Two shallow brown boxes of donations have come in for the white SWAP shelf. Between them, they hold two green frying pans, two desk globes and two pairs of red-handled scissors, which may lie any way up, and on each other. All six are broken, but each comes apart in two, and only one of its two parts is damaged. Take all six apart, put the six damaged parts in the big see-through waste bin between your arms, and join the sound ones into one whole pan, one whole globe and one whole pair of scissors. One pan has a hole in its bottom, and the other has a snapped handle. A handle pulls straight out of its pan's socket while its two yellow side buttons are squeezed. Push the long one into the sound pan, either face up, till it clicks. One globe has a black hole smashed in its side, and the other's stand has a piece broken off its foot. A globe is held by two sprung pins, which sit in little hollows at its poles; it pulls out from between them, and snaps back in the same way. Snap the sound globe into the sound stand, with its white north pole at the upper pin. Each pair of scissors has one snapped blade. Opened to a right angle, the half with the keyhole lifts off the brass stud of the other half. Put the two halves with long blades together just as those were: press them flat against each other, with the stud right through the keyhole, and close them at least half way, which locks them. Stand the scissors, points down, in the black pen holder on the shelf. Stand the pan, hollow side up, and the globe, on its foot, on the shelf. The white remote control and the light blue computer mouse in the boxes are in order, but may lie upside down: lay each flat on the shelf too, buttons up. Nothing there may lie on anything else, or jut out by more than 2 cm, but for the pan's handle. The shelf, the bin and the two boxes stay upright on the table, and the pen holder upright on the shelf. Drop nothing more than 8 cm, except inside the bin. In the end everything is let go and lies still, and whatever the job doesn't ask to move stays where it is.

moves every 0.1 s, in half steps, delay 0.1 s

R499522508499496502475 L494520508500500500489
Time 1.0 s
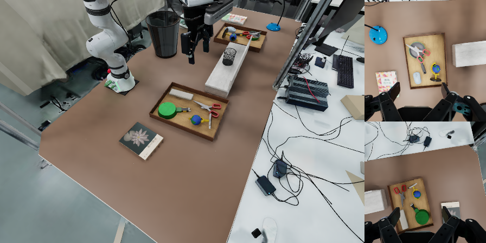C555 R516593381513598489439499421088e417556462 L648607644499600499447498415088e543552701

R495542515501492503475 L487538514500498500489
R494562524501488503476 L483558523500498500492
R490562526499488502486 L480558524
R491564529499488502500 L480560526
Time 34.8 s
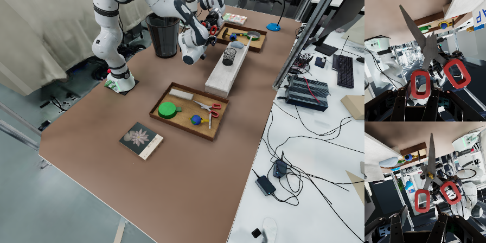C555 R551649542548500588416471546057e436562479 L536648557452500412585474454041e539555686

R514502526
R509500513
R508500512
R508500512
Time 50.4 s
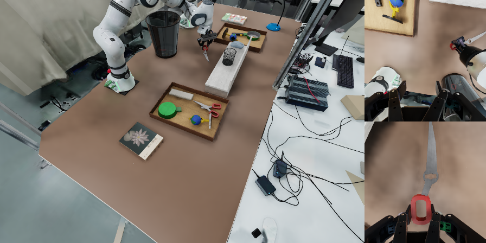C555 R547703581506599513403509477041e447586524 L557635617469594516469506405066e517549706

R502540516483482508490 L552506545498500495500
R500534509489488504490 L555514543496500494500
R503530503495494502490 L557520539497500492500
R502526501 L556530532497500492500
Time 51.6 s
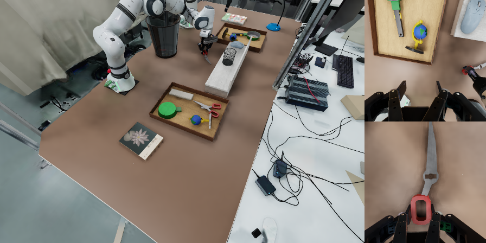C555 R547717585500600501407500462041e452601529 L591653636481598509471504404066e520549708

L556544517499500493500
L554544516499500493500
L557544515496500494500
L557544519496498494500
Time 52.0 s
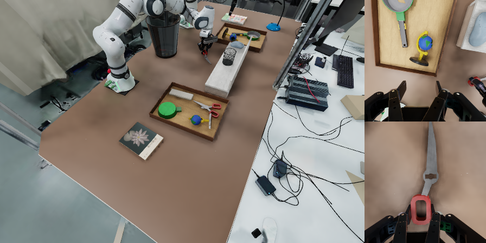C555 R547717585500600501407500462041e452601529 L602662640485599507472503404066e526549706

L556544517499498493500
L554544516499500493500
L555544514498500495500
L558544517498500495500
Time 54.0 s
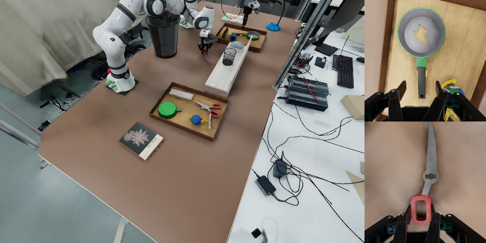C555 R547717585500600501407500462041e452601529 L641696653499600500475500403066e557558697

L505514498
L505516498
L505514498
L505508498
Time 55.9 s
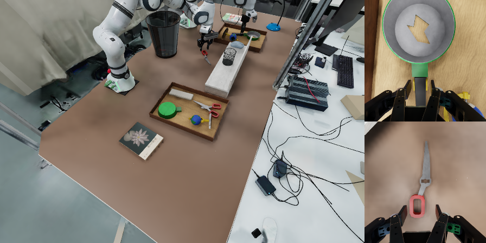C555 R545706579499600501409500458063e449591526 L641713653500600500474500403044e566565693

R478498433500486500500
R476496436500484500500
R477494435500484500500
R477496435501486498500
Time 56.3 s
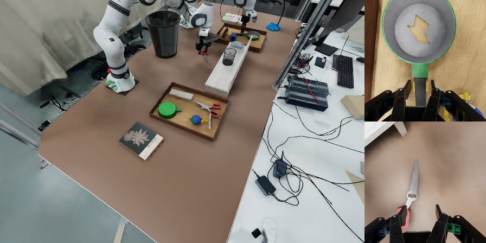C555 R541705566499600501414500449063e446582520 L642713653500600500474500403044e567565693

R478498433501486498500
R477498435500486500500
R477494435500486500500
R479494435500486500500
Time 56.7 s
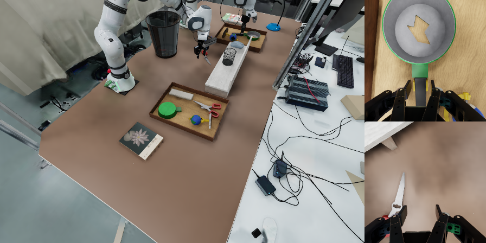C555 R536704550499600501420500440063e442574513 L642713653500600500474500403044e566565693

R476496436501486498500
R478496437500484500500
R479496435500484500500
R479494435500486500500
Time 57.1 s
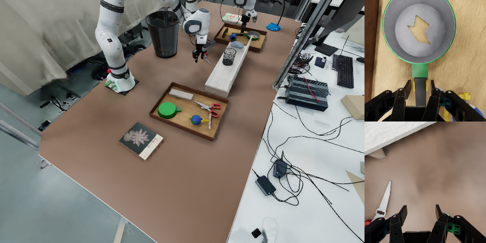C555 R531703537499600501427500432063e439568507 L642713653500600500474500403044e566565693

R479496435501486498500
R476496436499486497500
R479496435498486499500
R479494435500486500500
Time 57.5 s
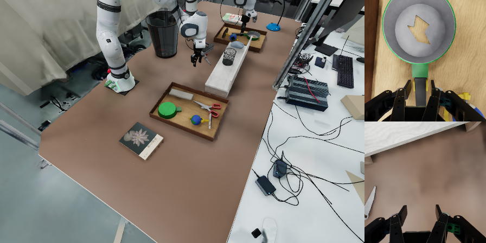C555 R527702523499600501434500425063e436564500 L642713653500600500474500403044e566565693

R480494434500484500500
R480494434500484500500
R479496435500486500500
R481496436500486500500
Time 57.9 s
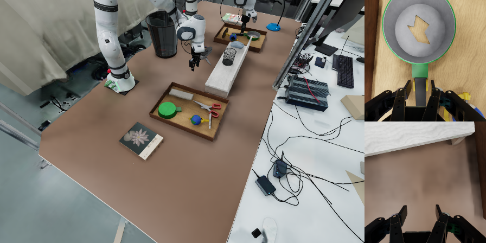C555 R523701511499600501442500419063e432561495 L642713653500600500474500403044e566565693

R480496434501486498500
R479494435500486500500
R480494434500484500500
R480494434498484499500
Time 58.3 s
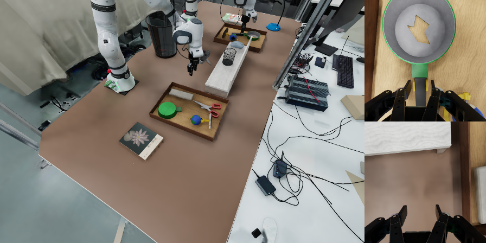C555 R518701497499600501450501413063e429558490 L642713653500600500474500403044e566565693

R480494434498486499500
R479494435498486499500
R481494434500486500500
R480496432500486500500
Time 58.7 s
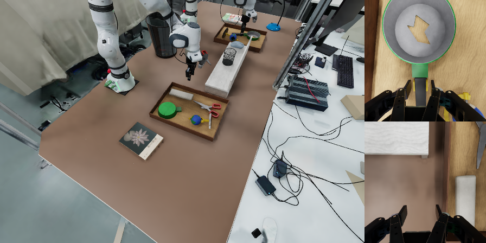C555 R513699482499600500461500408063e425556485 L642713653500600500474500403044e566565693

R480496434500484500500
R480494434500484500500
R481494434500486500500
R480494434500486500500
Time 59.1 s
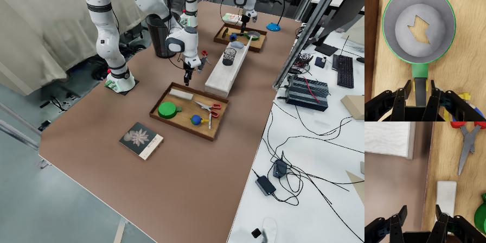C555 R509699469499600501470500405063e422555482 L642713653500600500474500403044e566565693

R480494434500486500500
R480494434498484499500
R480494432498484499500
R480494434500486500500
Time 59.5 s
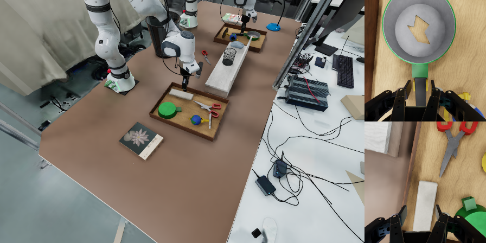C555 R504698454499600501481500402063e419554478 L642713653500600500474500403044e566565693

R480494434500486500500
R480494434500486500500
R481494436500486500500
R481494434500486500500
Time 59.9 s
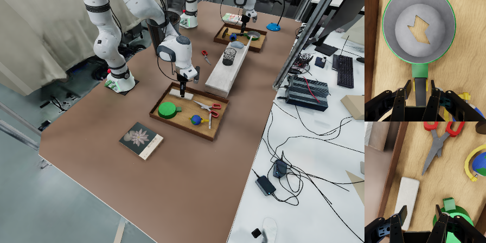C555 R499697440499600500491500400063e418553475 L642713653500600500474500403044e566565693

R483494435500486500500
R484494442500486500500
R492498465500492500500
R495500472499494502500
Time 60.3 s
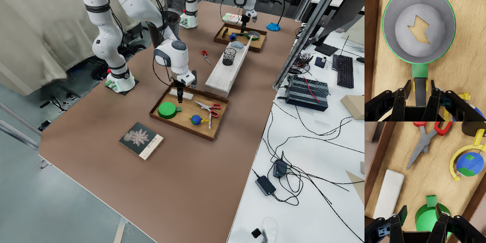C555 R495696428500600500500500400063e417554472 L642713653500600500474500403044e566565693

R495502472499492502500
R493502466499494502500
R495508476
R499512487500496500500
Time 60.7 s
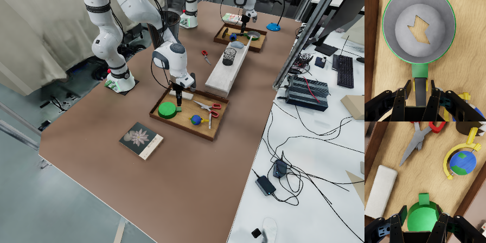C555 R493696422499600500504500400063e418554471 L642713653500600500474500403044e566565693

R501514487
R501510487
R503510493
R506514496
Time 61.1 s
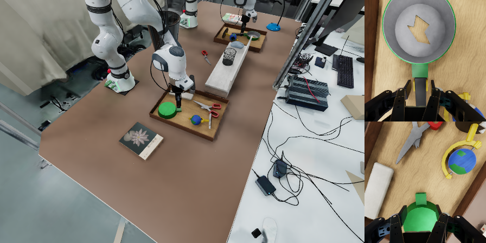C555 R493698420499600500506500400063e419555470 L642713653500600500474500403044e566565693

R504518495
R504512495
R505504498
R504500500
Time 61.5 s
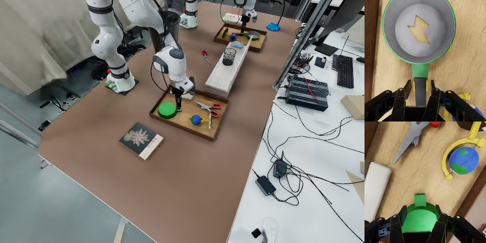C555 R493701420499600500506500400063e422556470 L642713653500600500474500403044e566565693

R504500500
hold
hold
hold
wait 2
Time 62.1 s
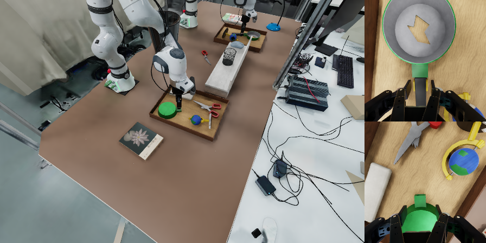C555 R493701420499600500506500400063e422556470 L642713653500600500474500403044e566565693

hold
hold
R501516503500498500486 L500500500500500500460
R504532506500496500486 L500500500500500500460
R505544504500496500488 L501500498500500500460
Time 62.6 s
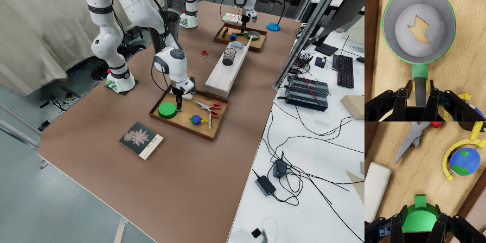C555 R493703420499600500507500400056e423556469 L642713653500600500474500403036e566565693

R505538502 L501500498500500500469
R504520502 L500500500500500500475
R502514501 L500502500500500500475
R500516500 L500502500500500500475
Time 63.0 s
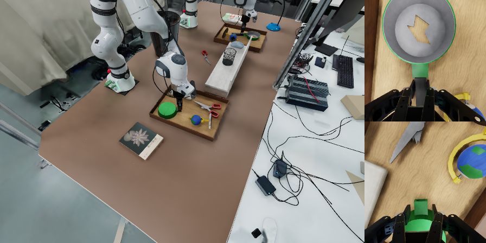C555 R494709421499600500508500400048e429559468 L642713653500600500474500403025e566565693

R501520498
R503512499
R502508501
R500508500
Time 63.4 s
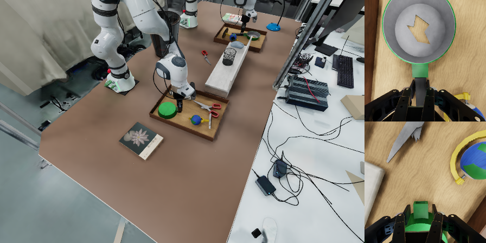C555 R494712421499600500508500400048e431560468 L642713653500600500474500403025e566565693

R500512500
R501512498
R501510498
R501504498
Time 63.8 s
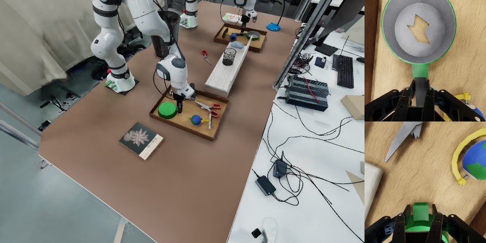C555 R494714421499600500508500400048e432561467 L641713653500600500474500403025e567565693

hold
hold
hold
hold
R500500500500500500460 L488500503
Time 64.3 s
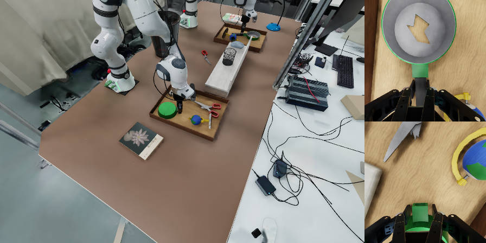C555 R494715421499600500508500400048e433562467 L641713653500600500474500403025e566565693

R500500500500500500460 L477500507
R500500500500500500460 L475498506
R500500500500500500464 L477496507
R500500500500500500468 L480498504
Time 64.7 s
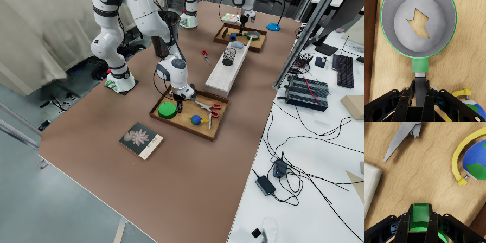C555 R494715421499600500508500400033e433562467 L639713654500600500474500403025e565564693

R500500500500500500468 L478500505
R500500500500500500468 L485496504
L485496504
L484496506
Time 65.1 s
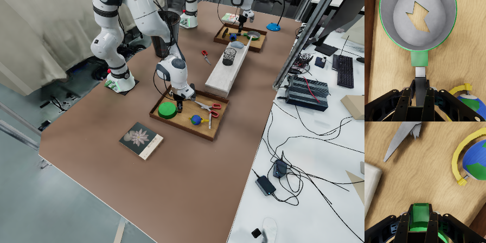C555 R494715421499600500508500400033e433562467 L636713655500600500474500403025e564563693

L482496505
L488496503
L493496501
L496498500
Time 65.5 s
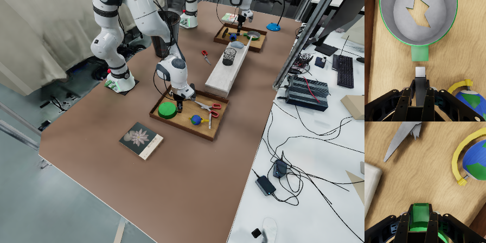C555 R494715421499600500508500400033e433562467 L633713656500600500474500403025e562562694

L497496501
L497496501
L497496501
hold
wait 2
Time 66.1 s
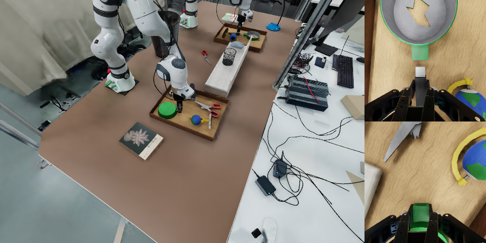C555 R494715421499600500508500400033e432561467 L633713656500600500474500403025e561562694

hold
R501476503 L498478499
R500454504501498498490 L499454497499498502490
R506428520508496497490 L493420492494492504490
R507422534511494494490 L488404488490488508490
R511440538514494493490 L485412484484484510490
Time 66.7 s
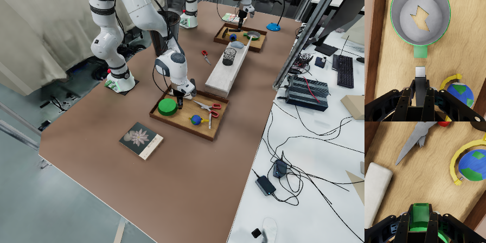C555 R495705424501600503510503401033e426558469 L632701654498600497479497402025e555558697

R511460538512494492490 L484428482483482512490
R509476533511494494490 L487444481484484510490
R514470537512494492490 L482442477486484511490
R516464542516492490490 L480436471483482512490
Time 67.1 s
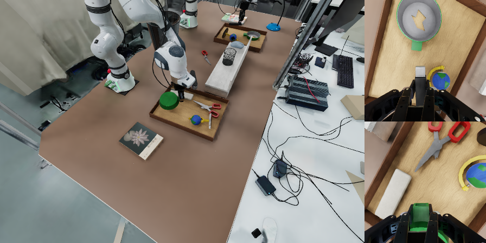C555 R498697431505599512515511402033e418554471 L629686651492599486492485401025e546553702

R510468535513494491490 L482448477486484511490
R513470539513494491490 L479456473488484512490
R517468549516490490490 L474458466487482514490
R522462563519490487490 L467456452484482517490
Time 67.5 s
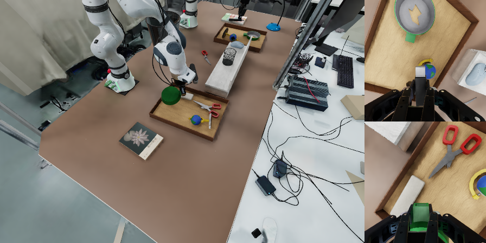C555 R501691439511597522521519404033e414552472 L625676645486596475507476403025e540551704

R521462560519490487490 L465460451484482517490
R521470560517490486490 L462472448486482516490
R524472564517492486490 L461476445487482514490
R524476564517492486490 L459478446486482516490
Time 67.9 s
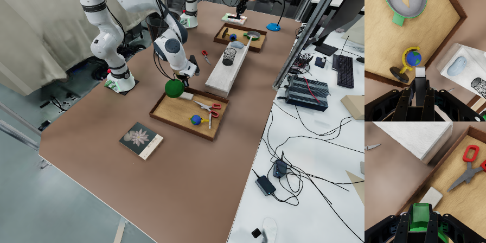C555 R505684452518592536531529409033e410551474 L617668635479590463523467408025e536550705

R523478565517492486490 L460482449486482516490
R524482564517492486490 L460482449488484517490
R523482565516492485490 L458480443488484517490
R523482565516492485490 L459478444487484518490
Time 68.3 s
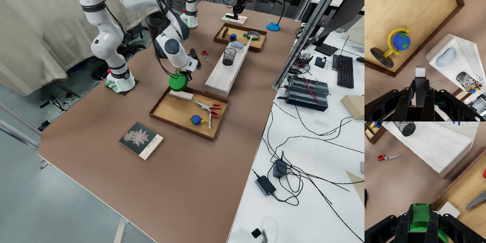C555 R510680465524584548539536416033e409551475 L608664624474583452538463415025e533550705

R524482564516492483490 L460480447489486519490
R524482564516492483490 L460482449489486519490
R524484564516494483490 L459480444489486519490
R525486566516494485490 L459480446489486519490
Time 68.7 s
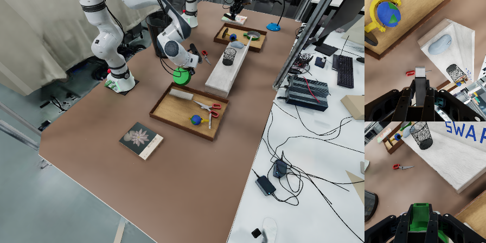C555 R515676479531575559549541423033e410551476 L600660613468575442552463423025e532550704

R525484566516494485490 L459480446489486519490
R525484562515494482490 L460480447489486519490
R527482563515494482490 L460480447490486522490
R526484564516494483490 L460480447490488522490
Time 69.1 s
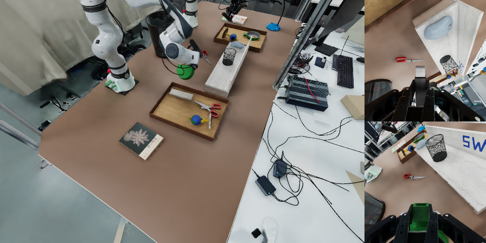C555 R520673492536564568557542430033e412551478 L591655602464565433565466432025e530549704

R526484564516494483490 L461480445490488522490
R527484563515496482490 L461484445490488522490
R527484563515496482490 L461482445492490523490
R527482567515494482490 L460482447492490523490
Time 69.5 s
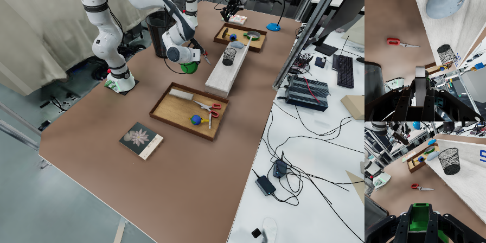C555 R524670504540553575564542436033e415552478 L583651592460555427574472439025e530550703

R528482563515496482490 L463480446492490523490
R527484563515496482490 L462482443490490522490
R526482564515496481490 L461482445492492523490
R526484564515496482490 L462482443491492525490
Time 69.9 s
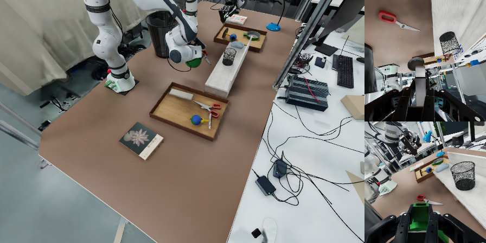C555 R530666519543538582573539444033e420554480 L574647580457542420583484446025e531550700

R527484563515498482490 L464480444491492525490
R525482566515498482490 L464482444491492525490
R526482564515498481490 L461482445491494525490
R526484560515498482490 L462480443491494525490
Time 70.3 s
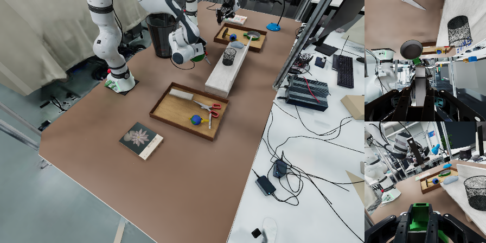C555 R535663533545523586579534449033e426556481 L565642569454529416587496451025e533551697

R525484557515500482490 L464482444493494525490
R521484551511500485490 L464482444493496525490
R518486548510500487490 L461482445491496525490
R516488538509498489490 L465484447492496523490
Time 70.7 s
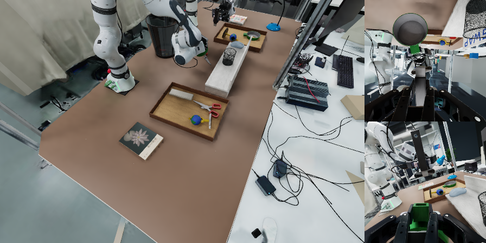C555 R538660543547511588582530452033e432559482 L558639559453518413588508454025e535552693

R515490531509500491490 L467486452495498522490
R508496517504500495490 L483490470496500514490
R506492516504500495490 L487494475498498510490
R506490516504498495490 L487494476497498512490
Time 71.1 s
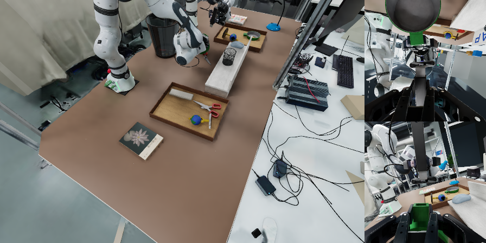C555 R541659549547504588584527453033e436562483 L551635550452506412587519454025e538554689

R508492517506500496490 L481494474497500512490
R505498509 L489506482497500507490
R501496503 L494512489498498505490
L490512489
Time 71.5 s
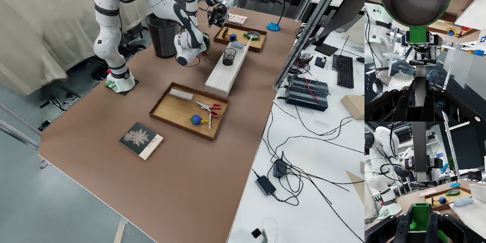C555 R542658552548501588585526454033e437563484 L548635546453501412586524454025e540555686

R500496500 L491510491498500504490
R500496500 L496510494
R499496502 L499514497
L499516497
